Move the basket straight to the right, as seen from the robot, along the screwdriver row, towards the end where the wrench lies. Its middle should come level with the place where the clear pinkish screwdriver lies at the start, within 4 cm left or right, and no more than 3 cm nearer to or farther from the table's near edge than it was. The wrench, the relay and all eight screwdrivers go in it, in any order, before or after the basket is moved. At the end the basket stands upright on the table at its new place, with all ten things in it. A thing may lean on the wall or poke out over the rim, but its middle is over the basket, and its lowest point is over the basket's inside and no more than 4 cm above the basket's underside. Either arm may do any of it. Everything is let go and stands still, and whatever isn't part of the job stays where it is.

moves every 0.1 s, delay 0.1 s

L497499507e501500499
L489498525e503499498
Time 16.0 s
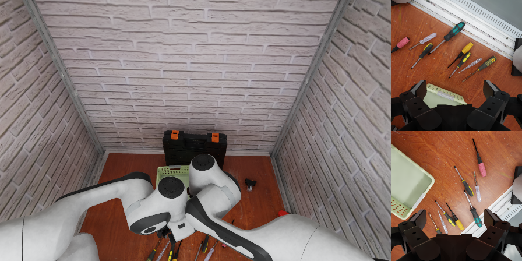C546 R509714338501600499567499426085e588629251 L486714317500600500411499455085e380629264

L473496552500498499500e505499496
L451496582e508498494
L426496603500496499500e511497492
L402498610500495499500e513497491
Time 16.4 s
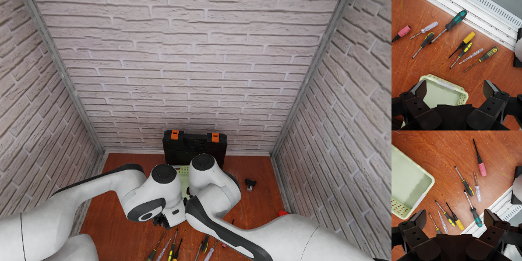C546 R509714338501600499567499426085e588629251 L478712331501600500411501454085e381629262

L424501577500497500500e512497495
L412504569500497501500e513496496
L400507561500497503500e514495498
L381509558500497504500e515495498
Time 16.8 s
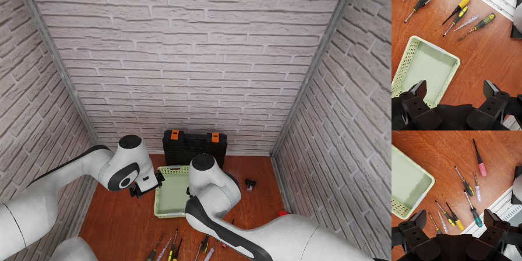C546 R509714338501600499567499426085e588629251 L451711357504600501414503449085e383630258

L408509542499497503500e513495501
L411509530499497503500e512495501
L425509519499498503500e511495503
L440509514499500504500e509495505
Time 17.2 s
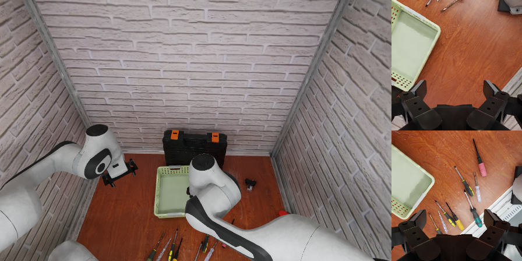C546 R509714338501600499567499426085e588629251 L421712370503600501417503445085e385630255

L460508510498500503500e508495507
L479507507498501503500
L492506505499501503500
L496506505499502504500
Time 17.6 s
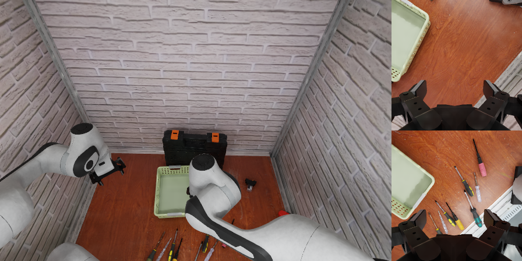C546 R509714338501600499567499426085e588629251 L410713371503600501417503444085e386630254

L496506504499502503500
L496505504499502503500
L497505504499501503500
L498503503
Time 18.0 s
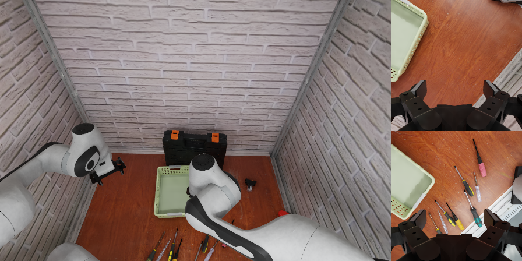C546 R509714338501600499567499426085e588629251 L409714372501600501417501444085e386629255

L499501502
hold
hold
hold
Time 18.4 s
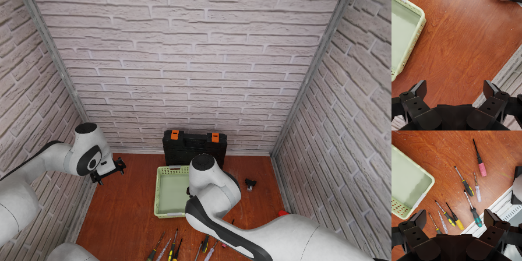C546 R509714338501600499567499426085e588629251 L409715373499600500417499445085e387628257

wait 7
R503502504e499499501
R512507516e495498502
R526516533502499499500e489495505
R546527553503498498500e482492509
R567538567503498497500e475488515
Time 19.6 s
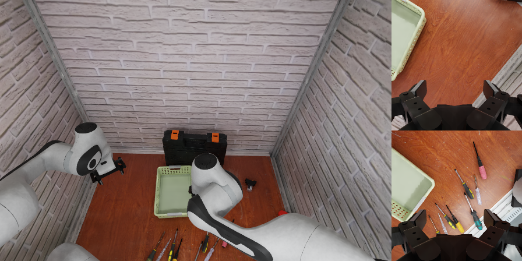C546 R513716341501600500568499426085e587629251 L409714373499600500417499445085e387628257

R587549572502497496500e470485522
R604557568502495495500e469484528
R618562558501494494500e470484533
R586546536500495495500e478488528
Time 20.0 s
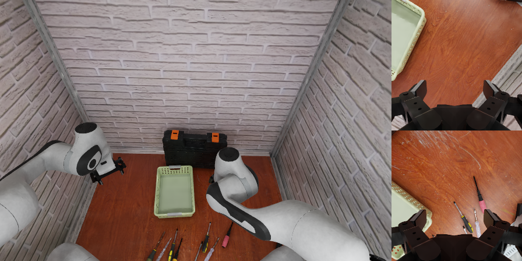C546 R539729361504600504570500429085e582626254 L409714373499600500417499445085e387628257

R591547524499494495500e481490530
R598548512499492494500e485491531
R614555500499490494500e488492534
R622560484498489495500e491493536
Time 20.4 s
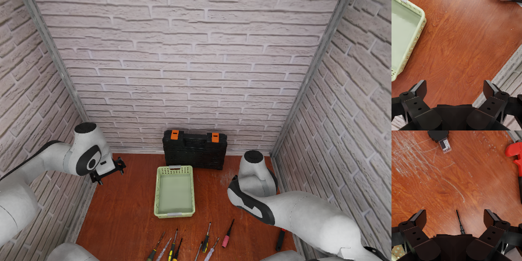C546 R569743367509599504574496433085e577623262 L409714373500600500417500445085e387629256

R616559469497489496500e495495536
R600553459497489496500e498496535
R580545455497490497500e501498531
R561537458497491498500e503499527
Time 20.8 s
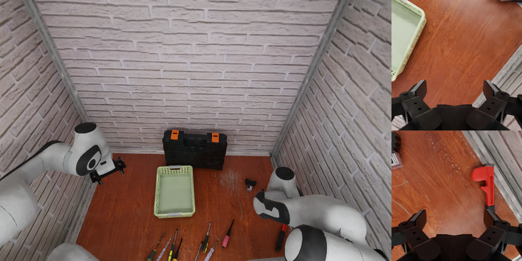C546 R603759357512599503581492441085e575622270 L409714373500600500417500445085e387629256

R544528465498492498500e505500522
R529519476498494499500e504500517
R516511488499496499500e502500512
R509506496500497499500
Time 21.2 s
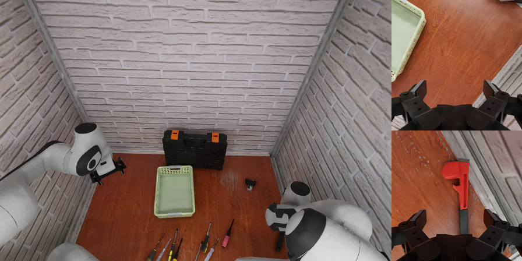C546 R616767346513599501584490447085e576622274 L409714372500600500417500445085e387629256

R505503500
R505503500
R505503499
R505503499
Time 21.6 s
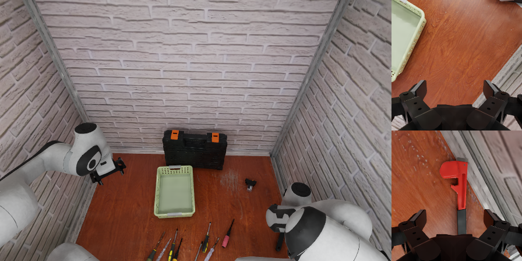C546 R616768346513599502585489448085e576622275 L409714372500600500417500445085e387629256

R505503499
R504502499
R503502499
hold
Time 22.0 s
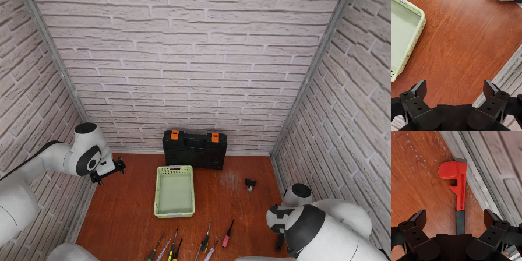C546 R617769346514599502585489448085e577622276 L409714372500600500417500445085e387629256

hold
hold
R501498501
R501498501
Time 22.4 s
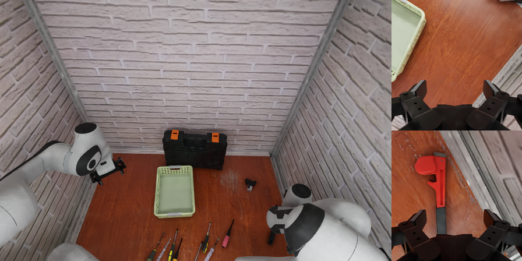C546 R617769346514599502585489449085e577622277 L409714372500600500417500445085e387629256

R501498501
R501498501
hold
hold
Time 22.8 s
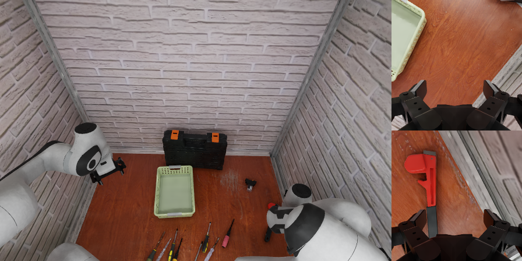C546 R618769346514599502585489449085e577622277 L409714373500600500417500445085e387629256

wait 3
R491501508499500503460
R483502517499499506460
R477510523498499509460
R474519527497499510475
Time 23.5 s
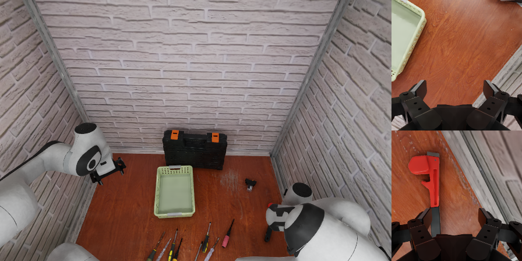C546 R616769348511599503586492449062e577622278 L409714373500600500417500445085e387629256

R481530521497499509491
R490536514496499506500
R499535507496500502500
R505533503496500498500
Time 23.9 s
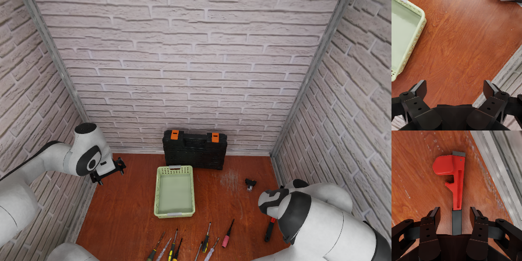C546 R609774354498600503587503450045e576623289 L409714373500600500417500445085e387629256

R505528502497501498500
R502523503
R500518503
R501515502
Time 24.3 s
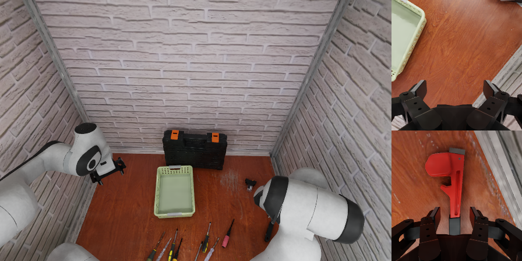C546 R609781354499600501587501451045e572626303 L409714373500600500417500445085e387629256

R501513501
R501513501
R501513501
R501514501
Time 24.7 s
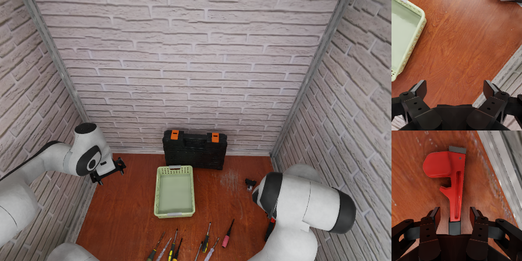C546 R609784354499600500587501451045e571627307 L409714373500600500417500445085e387629256

R501512501
R501509501
R501507501
R500505501
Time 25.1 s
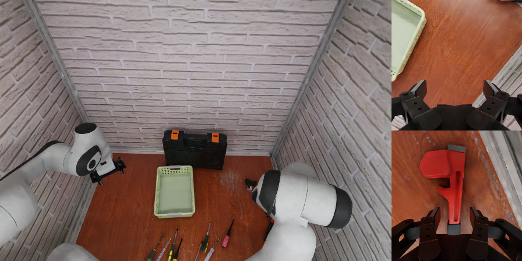C546 R610786354499600500587501451045e572628310 L409714373500600500417500445085e387629256

R499505501
R499505501
R500504501
R501504501
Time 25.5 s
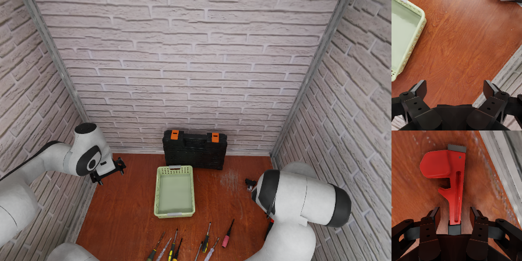C546 R609786354499600500587501450045e571629311 L409714373500600500417500445085e387629256

R501502500
hold
hold
hold
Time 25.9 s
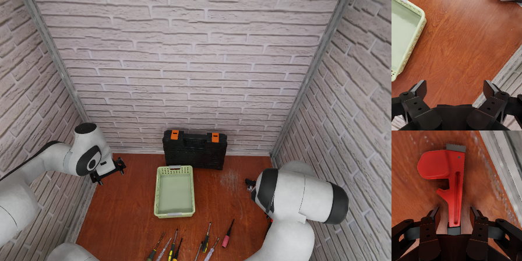C546 R610787354500600500587500450045e571629312 L409714373500600500417500445085e387629256

hold
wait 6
R499498500500500500460
R499498500500500500460
R499498500500500500460
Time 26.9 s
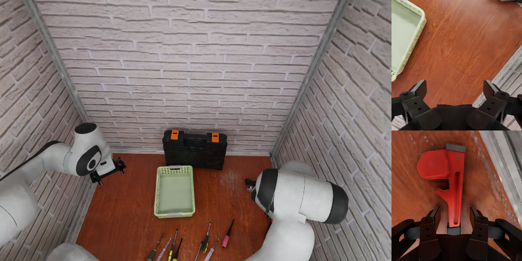C546 R610787354500600500587500450037e571629312 L409714373500600500417500445085e387629256

R499498500500500500471
R497484501500499500479
R494469503500499500479
R482453509501498501479
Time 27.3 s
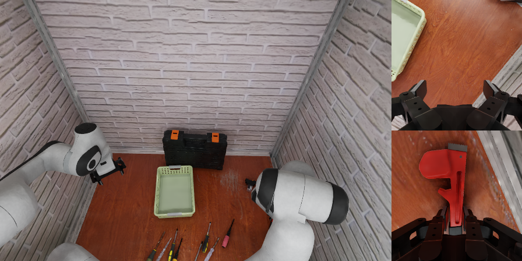C546 R611786354501600498587498451021e572629310 L409714373500600500417500445085e387629256

R466442515503497503490
R452446520504496505490
R447453521505495505490
R449466521504495504490
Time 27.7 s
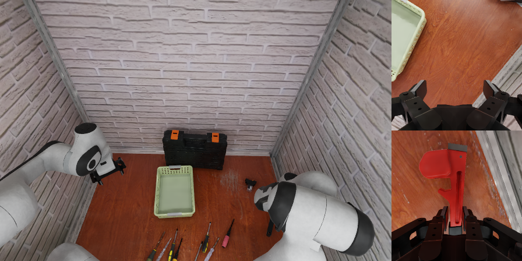C546 R606774359503600497589496455021e574624295 L409714373500600500417500445085e387629256

R452477520502495502490
R454486520500495501490
R455492521499495499490
R456494522499495499490
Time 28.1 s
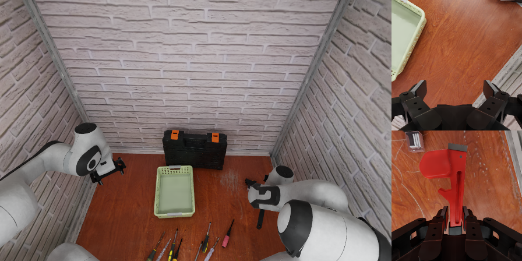C546 R592766365499600501592501461021e576622284 L409714373500600500417500445085e387629256

R456494524499495499490
R457494525499496499490
R458495525499496499490
R458497525498496499490
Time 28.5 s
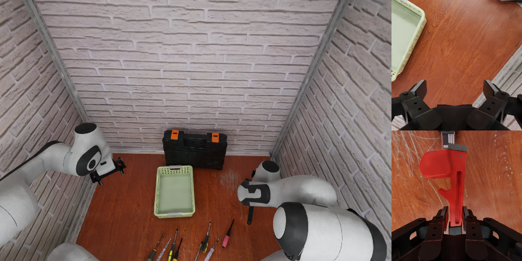C546 R578764371499600502595502468021e573622286 L409714373500600500417500445085e387629256

R458499525498496499490
R457500525498496498490
R457500524498496498490
R456500524498496498490
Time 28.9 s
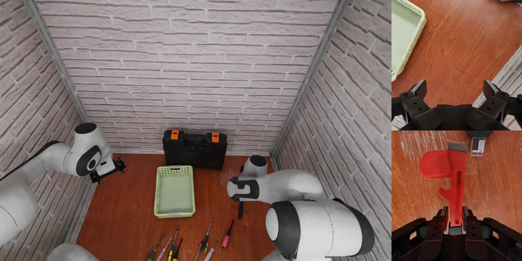C546 R566763377498600502597502474021e570622290 L409714373500600500417500445085e387629256

R455500523498497498490
R455500523498497498490
R454500522499497498490
R453500521499496499490
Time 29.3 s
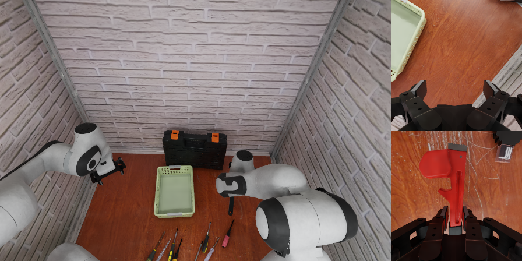C546 R553762382499600501598501480021e565623294 L409714373500600500417500445085e387629256

R453500521499496499490
R453500520498496499490
R452499520498496499490
R451500519498496499490
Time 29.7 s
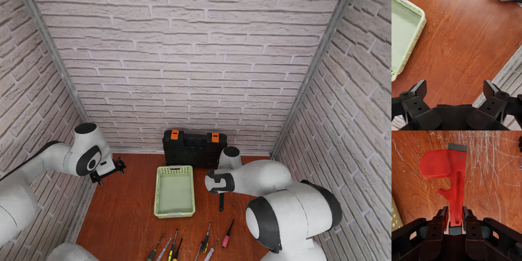C546 R539761387499600501599501487021e559624298 L409714373500600500417500445085e387629256

R451500519499497499490
R450500518499497499490
R450500517499497499490
R449500516498496499490
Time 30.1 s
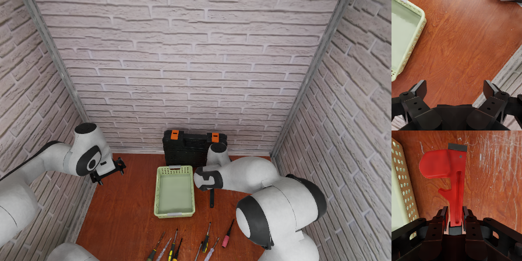C546 R526760391499600502600501493021e554625301 L409714373500600500417500445085e387629256

R449500516498496499490
R449500515498496499490
R448501515499497499490
R448501514499497499490
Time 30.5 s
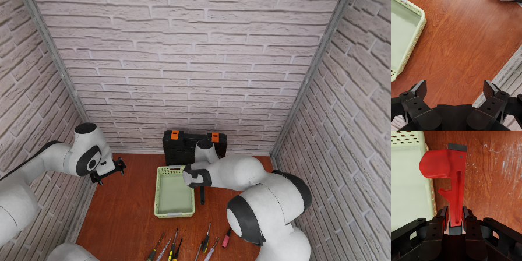C546 R512759394499600501600501500021e548628305 L409714373500600500417500445085e387629256

R447501513499497499490
R447503512498497499490
R447505511498497500490
R448512511499497500490
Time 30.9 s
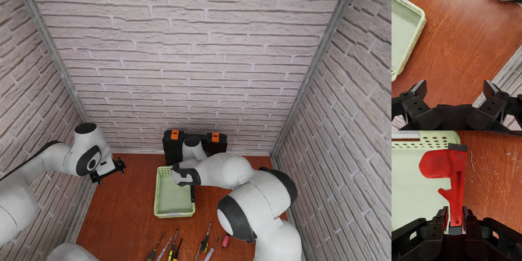C546 R498758397500600501600500506021e542631308 L409714373500600500417500445085e387629256

R450517511499496500490
R454526509499496499490
R457533508498496499490
R463540508498497499490
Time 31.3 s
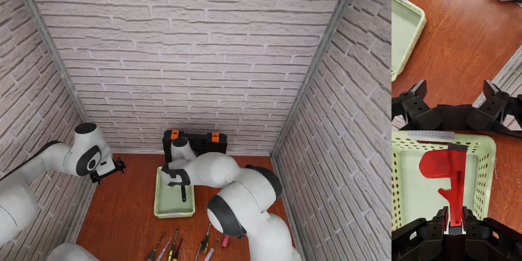C546 R485762399500600501599500512021e535635312 L409714373500600500417500445085e387629256

R469541508499497500490
R477534508
R483530507500498501490
R487525506
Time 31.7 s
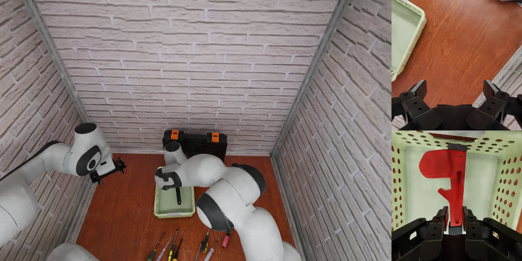C546 R478773400501600500599499515021e529642318 L409714373500600500417500445085e387629256

R489521505
R490518505
R490514504
R491512504
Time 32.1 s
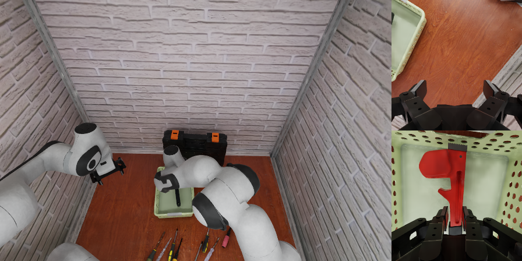C546 R477779400502600500599498516021e526645320 L409714373500600500417500445085e387629256

R492512504
R492512504
R492513504
R492513504
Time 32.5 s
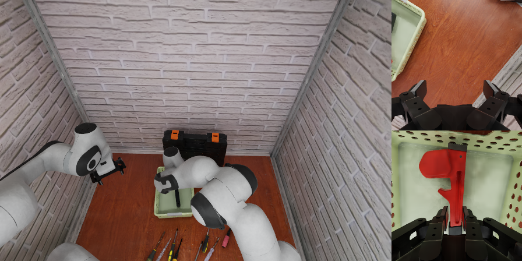C546 R477781400502600500599498516021e525647321 L409714373500600500417500445085e387629256

R493511504
R493508504
R493505504
R493504504
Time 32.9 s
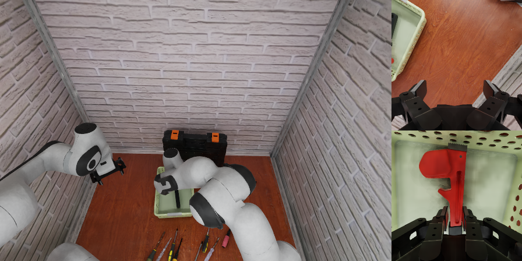C546 R476784400502600500599498516021e524648322 L409714373500600500417500445085e387629256

R493503504
R495503504
R497503503
R499502502
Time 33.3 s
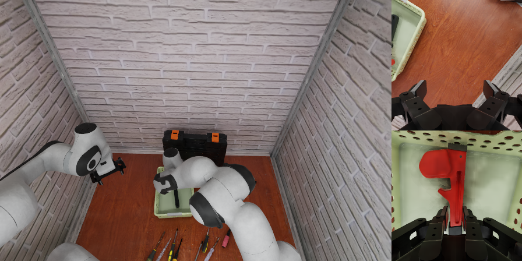C546 R475784401500600500599500516021e524648323 L409714373500600500417500445085e387629256

hold
hold
hold
hold
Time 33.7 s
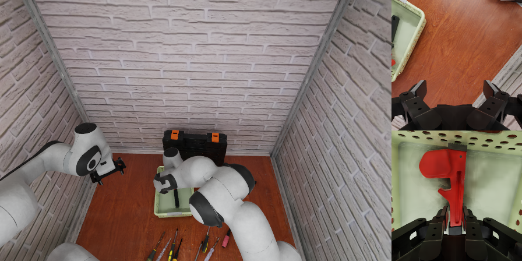C546 R475785401500600500599500516021e524649324 L409714373500600500417500445085e387629256

R500499499500499500514
R500499499500499500510
R500483499500499500510
R500467499500500500506
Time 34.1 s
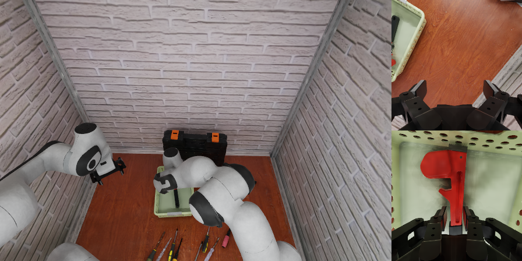C546 R474784402500600500599500517029e524649323 L409714373500600500417500445085e387629256

R507447496499503499533
R515431493498505498534
R529435492498506498534
R540445491499507497523
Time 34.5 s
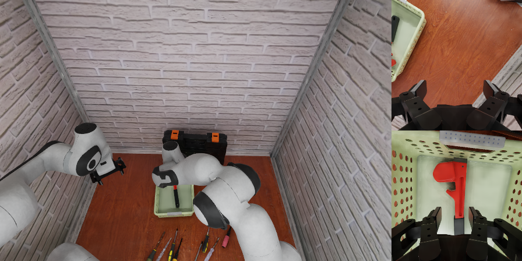C546 R473771404497600501599503516048e528644320 L409714373500600500417500445085e387629256

R552470489499508497511
R560490486499508496500
R563505486499507495500
R562512487499506495500
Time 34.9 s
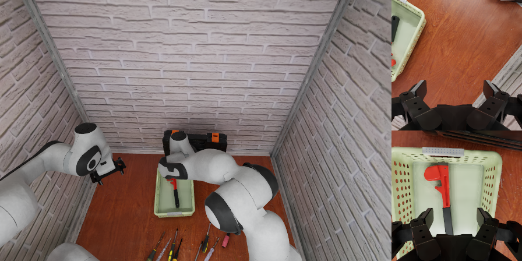C546 R484758405496600501599504509065e536636314 L409714373500600500417500445085e387629256

R559513488500505496500
R558511489500504497500
R558509489500504497500
R557508489500504497500
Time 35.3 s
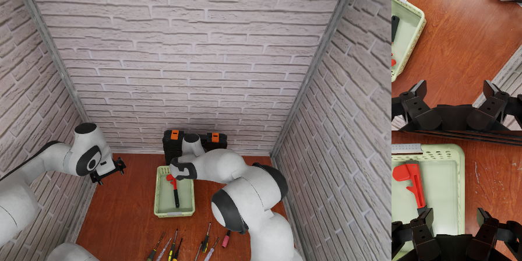C546 R499761404498600500600502503065e540634314 L409714373500600500417500445085e387629256

R557507488500504498500
R556507488500504498500
R555508487499504498500
R555508487499504498500
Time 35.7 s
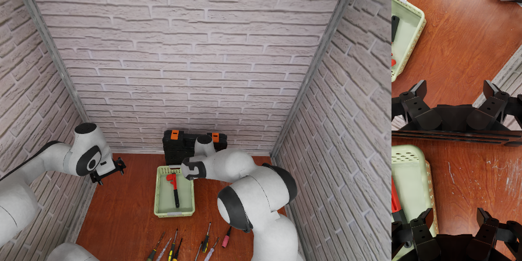C546 R515764404498600501600502498065e545632313 L409714373500600500417500445085e387629256

R554508487499504498500
R553508487499504499500
R552508487499504499500
R552508487499504499500
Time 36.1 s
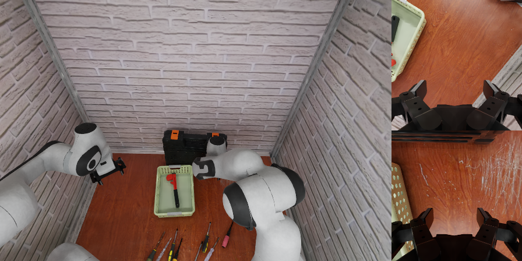C546 R530766404499600501600501493065e549631313 L409714373500600500417500445085e387629256

R551508487499504499500
R550508487499505500500
R549508487499505500500
R548508487499505500500
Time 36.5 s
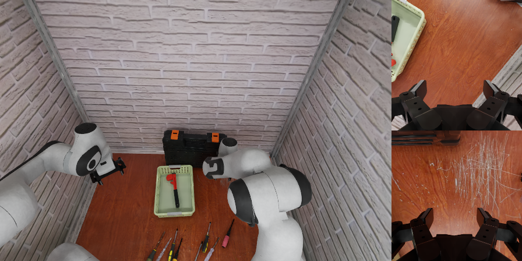C546 R545768404500600501599500488065e552631314 L409714373500600500417500445085e387629256

R548508487499505500500
R547509488499505500500
R547509488499505500500
R547510489499505500500
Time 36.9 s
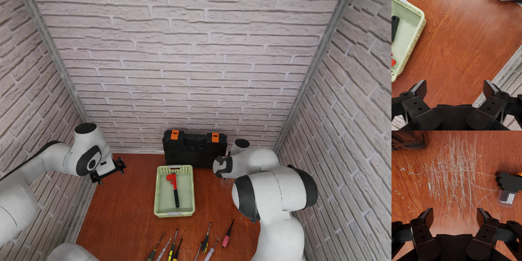C546 R560769404500600501599500483065e556631315 L409714373500600500417500445085e387629256

R546512489499505500500
R542513490499504500500
R532513490499503500500
R526513491498503499500
